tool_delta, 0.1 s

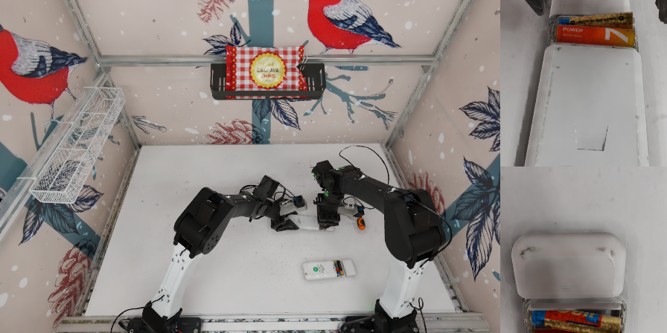R 259 843 462, -1 100 -1, -10 -1 -100, 56. L 164 871 473, 80 60 -4, -3 -2 -100, 56. Camera 885, 0 77 64, 100 0 0

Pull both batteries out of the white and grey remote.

R503498513501500498501 L500500500500500500486
